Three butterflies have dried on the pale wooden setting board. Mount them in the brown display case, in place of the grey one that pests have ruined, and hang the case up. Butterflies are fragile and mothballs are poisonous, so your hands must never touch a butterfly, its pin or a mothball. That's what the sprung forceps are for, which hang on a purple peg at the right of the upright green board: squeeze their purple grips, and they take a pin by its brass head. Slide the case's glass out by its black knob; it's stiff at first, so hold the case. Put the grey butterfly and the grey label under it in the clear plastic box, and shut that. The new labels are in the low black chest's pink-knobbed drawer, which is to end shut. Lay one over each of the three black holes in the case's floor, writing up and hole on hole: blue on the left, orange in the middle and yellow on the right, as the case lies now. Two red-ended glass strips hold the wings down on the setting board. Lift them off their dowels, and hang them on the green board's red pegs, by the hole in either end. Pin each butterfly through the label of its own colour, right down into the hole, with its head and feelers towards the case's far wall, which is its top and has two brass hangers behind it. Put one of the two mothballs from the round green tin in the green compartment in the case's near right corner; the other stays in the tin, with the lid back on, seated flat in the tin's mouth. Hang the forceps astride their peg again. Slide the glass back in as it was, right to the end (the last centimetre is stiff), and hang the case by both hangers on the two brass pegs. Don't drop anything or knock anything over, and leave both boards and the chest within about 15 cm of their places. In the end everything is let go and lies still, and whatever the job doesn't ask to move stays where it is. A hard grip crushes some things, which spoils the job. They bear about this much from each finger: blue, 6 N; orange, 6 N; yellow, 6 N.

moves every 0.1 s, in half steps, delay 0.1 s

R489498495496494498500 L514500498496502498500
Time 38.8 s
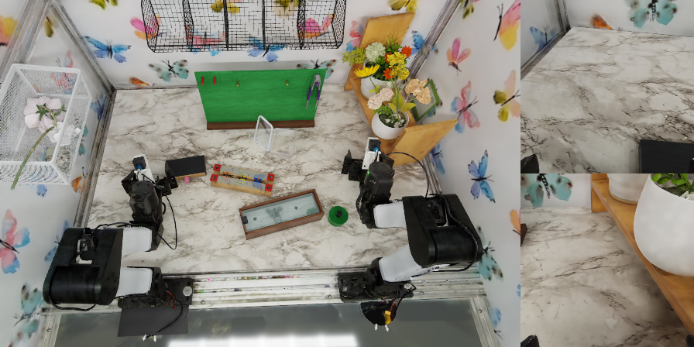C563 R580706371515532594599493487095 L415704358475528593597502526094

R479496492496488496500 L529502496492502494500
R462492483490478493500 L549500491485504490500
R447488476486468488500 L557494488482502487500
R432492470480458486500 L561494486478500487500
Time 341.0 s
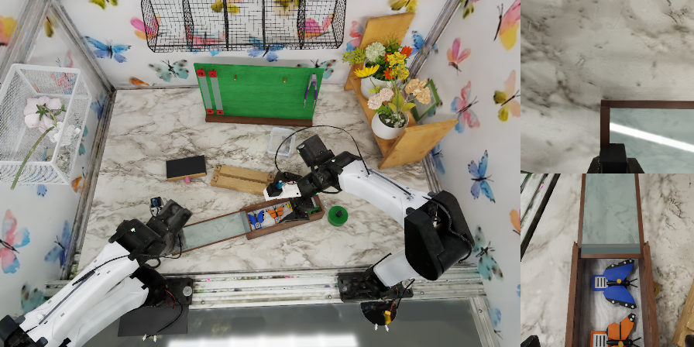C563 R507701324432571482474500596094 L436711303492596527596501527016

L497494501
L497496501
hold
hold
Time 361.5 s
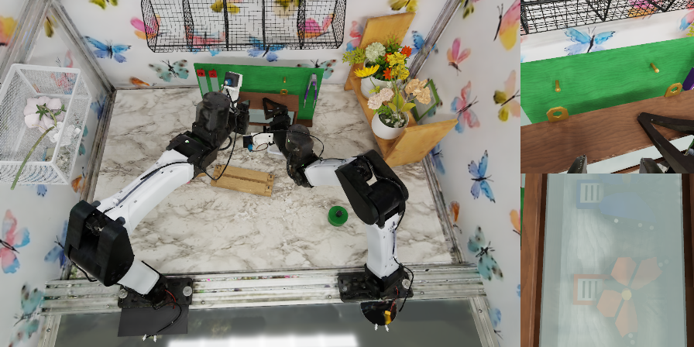C563 R501684400455500589502400501084 L486659384534534588593500464035

R509510527
R507508526
R507510526
R508512524
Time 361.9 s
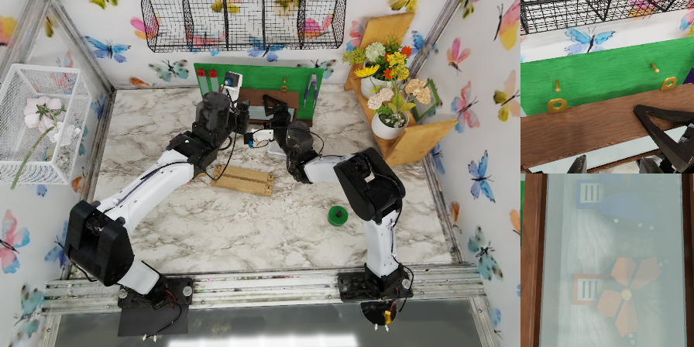C563 R501684402455499589502400500084 L486659384534534588593500464035

R508514520
R508514515496500494490
R506514510496500494490
R506514510496500494490
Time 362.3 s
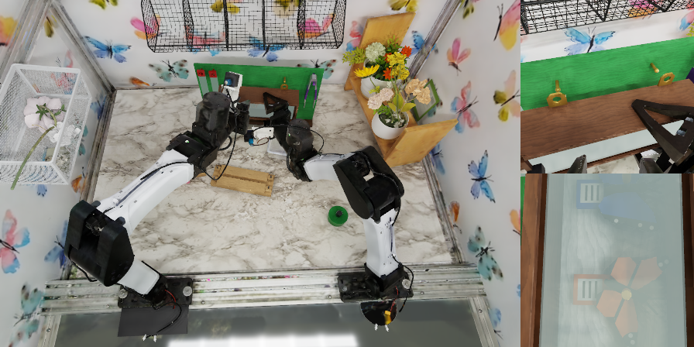C563 R501684403455499589503400500084 L486659384534534588593500464035

R507514508498500495490
R507512508
R507512508
R504510506
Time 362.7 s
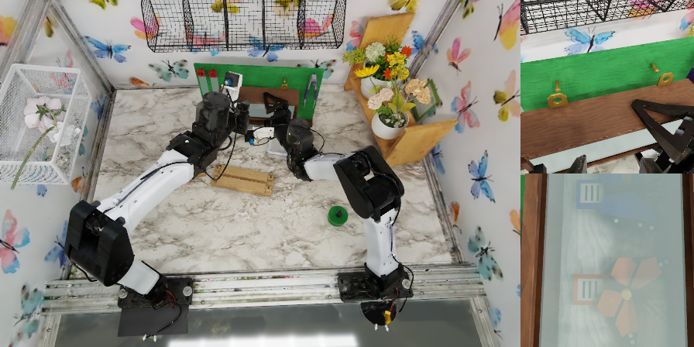C563 R502685404455500589501400500084 L486659384534534588593500464035

R501508503
hold
hold
hold
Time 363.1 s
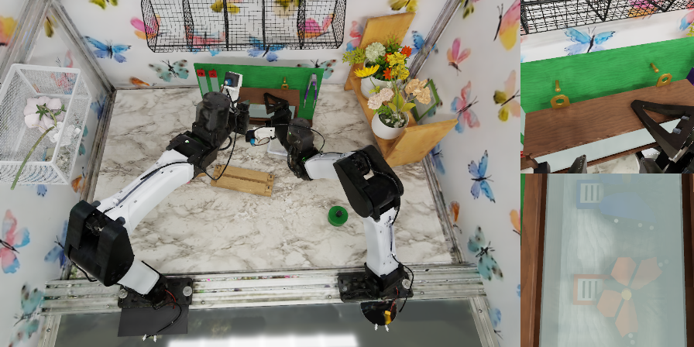C563 R502686405455501589500400501084 L486659384534534588593500464035

hold
R500498504
R499498511
R497498514
R501500516498502499490
R504502511
R504504506
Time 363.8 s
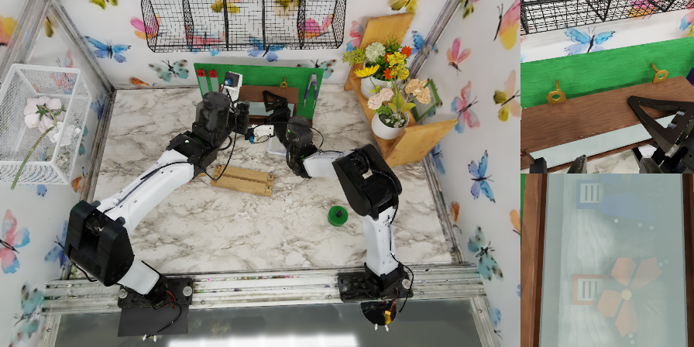C563 R502685407455500589500400500084 L486659384534534588593500464035

R503504504
R504504502
R504502502
R504502502
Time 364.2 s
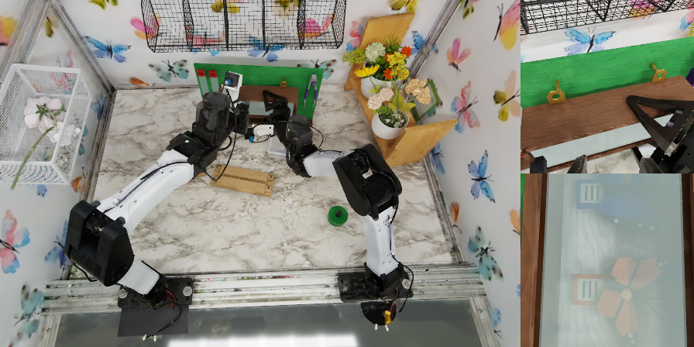C563 R502685407455501589500400501084 L486659384534534588593500464035

R504500502
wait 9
R501498503
R500498504
R502498505
R502500505
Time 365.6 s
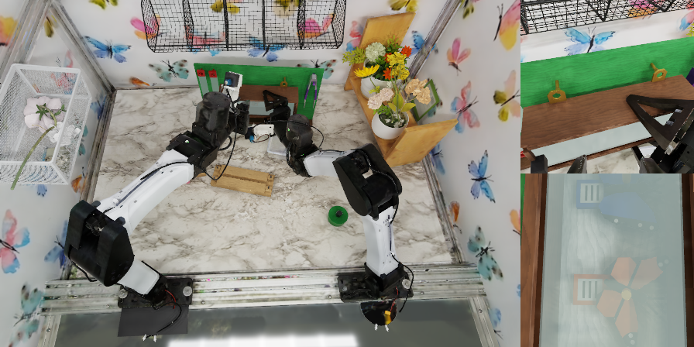C563 R502685407455501589500400501084 L486659384534534588593500464035

R502504505
R501506507
R500508509
R499508511
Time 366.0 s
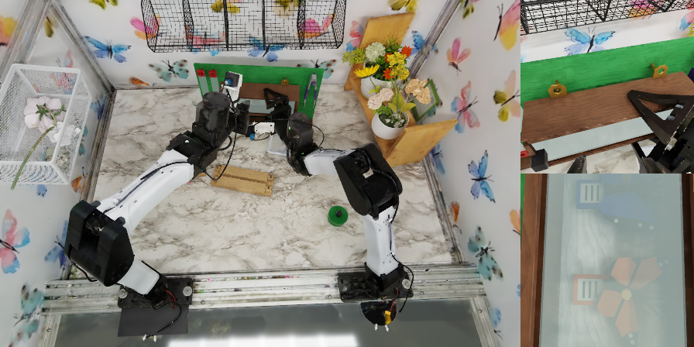C563 R503684408456500590500400500084 L486659384534534588593500464035

R497510510
R497510510
R498510513
R499510515
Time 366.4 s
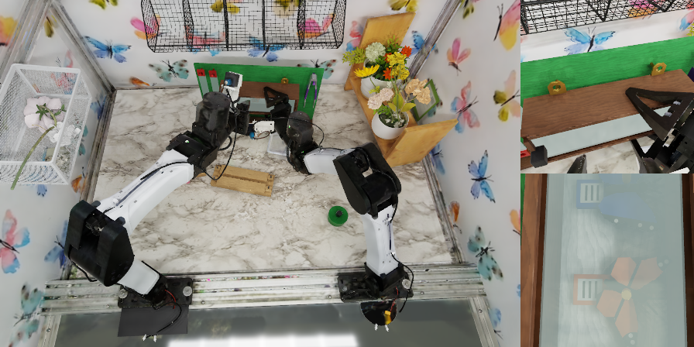C563 R502684410456499590500400499084 L486659384534534588593500464035

R501512516
R504512515
R504514513
R506516510
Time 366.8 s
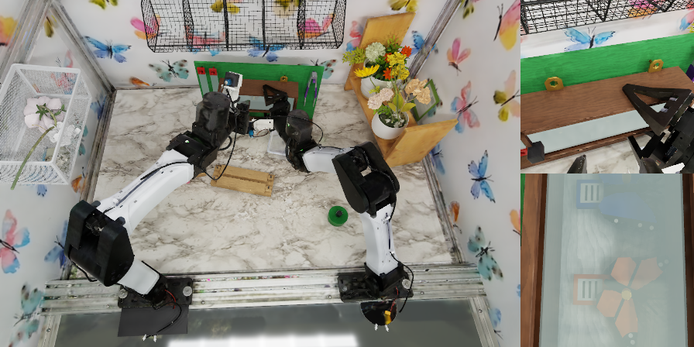C563 R502683411456499590500400499084 L486659384534534588593500464035

R504516509
R505516507
R505516507
R505516507
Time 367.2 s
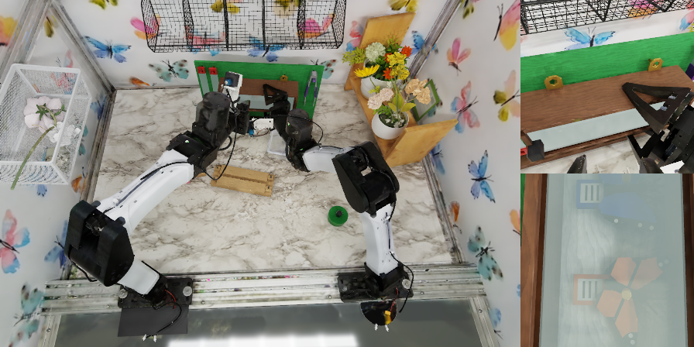C563 R502683411455499589500400499084 L486659384534534588593500464035

R504518504
R504518502
R504518502
R504516502
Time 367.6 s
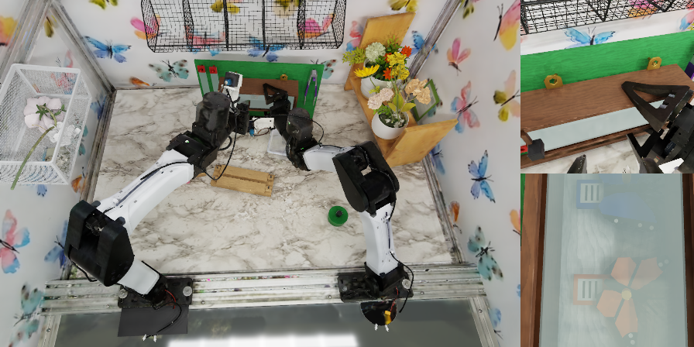C563 R502683412454499589500400499084 L486659384534534588593500464035

R504514502
R504510500
hold
R493492492
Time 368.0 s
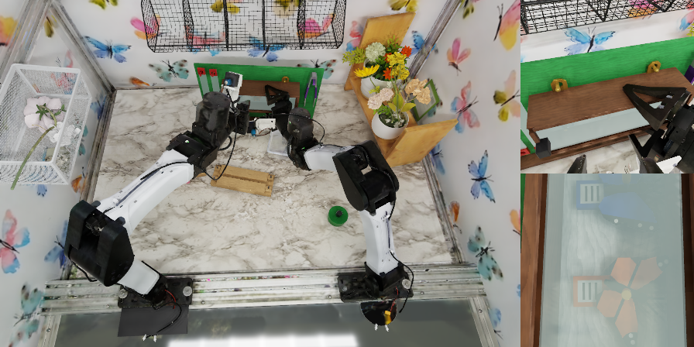C563 R503686413455502589499400502084 L486659384534534588593500464035

R493492492
R493492492
R496492494
R497492496
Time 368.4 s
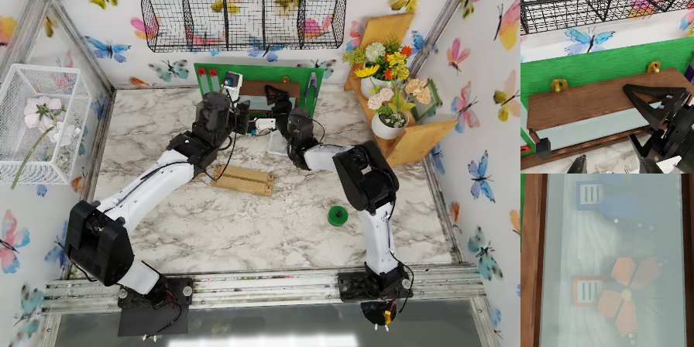C563 R503686413455502589499400502084 L486659384534534588593500464035

R497492496
R497492496
R497492496
R499492497
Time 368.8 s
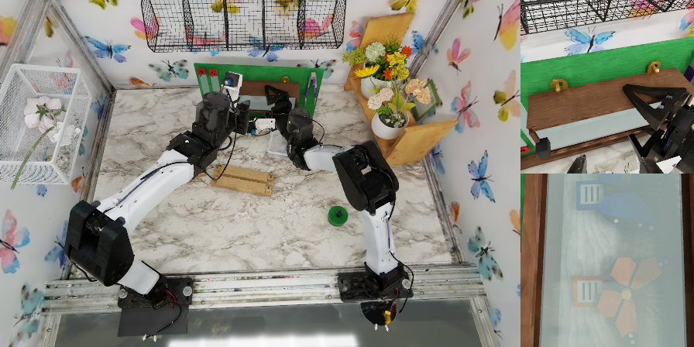C563 R503686413456502590499400502084 L486659384534534588593500464035

R499492497
R499494497
R499492497
R499494497
R499494497
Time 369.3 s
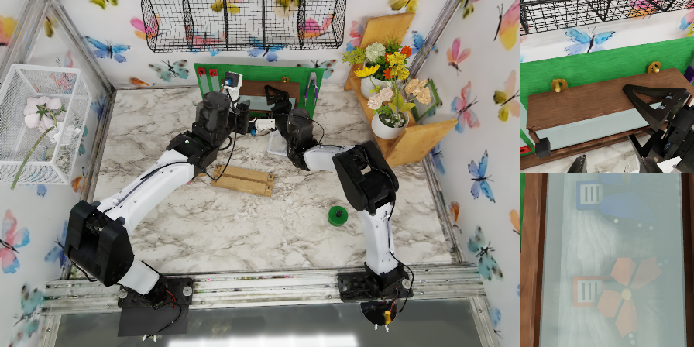C563 R503686413456502590499400502084 L486659384534534588593500464035

R499494497
R501494498
R500494500
R500494500
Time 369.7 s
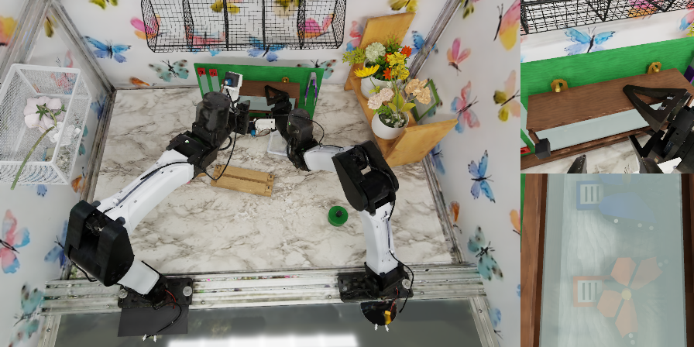C563 R503686412456502590500400502084 L486659384534534588593500464035

R500494500
R495498497
R489500495504498500490
R489504495
R488506496
R492504498
R494506499
R496506500
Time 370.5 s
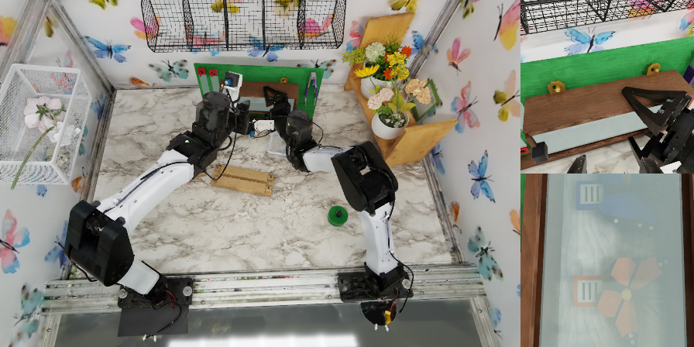C563 R502686412455500589500400501084 L486659384534534588593500464035

R495508502
R495508502
R495508502
R495510502
R495508502
R497508501
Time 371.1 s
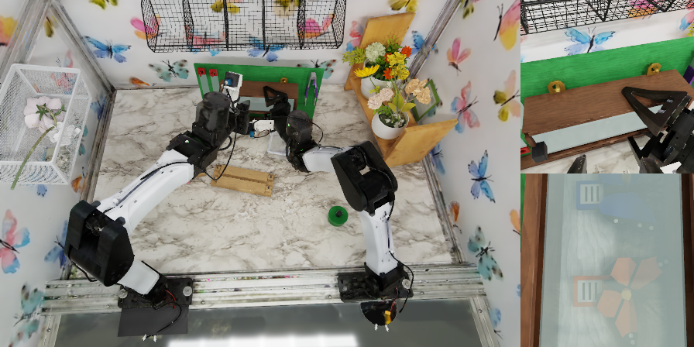C563 R502686412455499589500400499084 L486659384534534588593500464035

R497506501
R497504501
R497504501
R497504501
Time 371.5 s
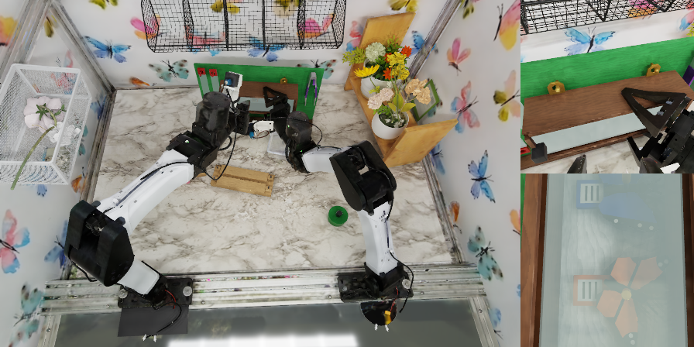C563 R502686412455499590500400499084 L486659384534534588593500464035

R497504501
R497504501
R497504501
hold
R499504502
hold
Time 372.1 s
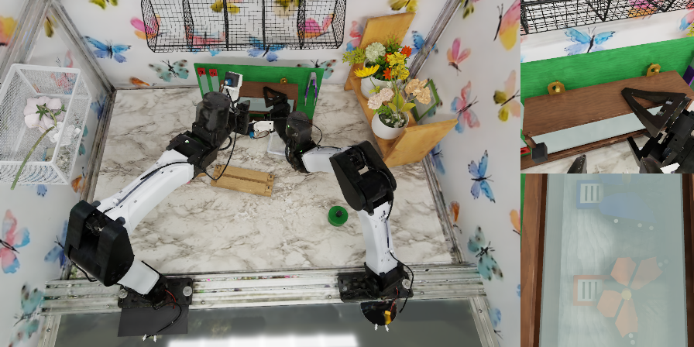C563 R502686412456499590500400499084 L486659384534534588593500464035

hold
hold
hold
hold
